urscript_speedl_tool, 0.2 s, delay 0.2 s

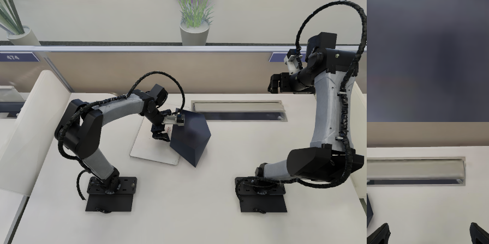R 363 526 458, 0 89 45, 100 0 -1, 93. L -67 757 409, 43 90 -8, -10 -4 -99, 93. Camera 831, 0 86 52, 100 0 0

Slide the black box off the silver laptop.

speedl(in_tool([0.000, 0.000, 0.000, 0.00, 0.00, 0.00]), a=5) # right
rq_move(0) # right
speedl(in_tool([0.091, 0.016, 0.043, 0.06, 0.01, -0.08]), a=5) # left
rq_move(0) # left
